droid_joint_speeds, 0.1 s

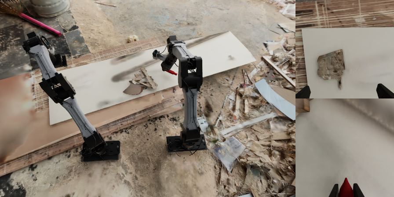R joints 3 134 110 -56 -13 -51, 494 -163 36, 17 24 -96, 82 -57 0, 22. L joints 30 142 151 -83 1 15, 461 489 144, 25 12 -96, 25 -97 -6, 94. Camera -180 -20 891, 47 -2 -88, -6 -100 -1

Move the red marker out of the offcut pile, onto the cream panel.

[-0.02, 0.04, -0.03, 0.06, 0.00, -0.01, 0.81, 0.00, 0.00, 0.00, 0.00, 0.00, 0.00, 0.00]
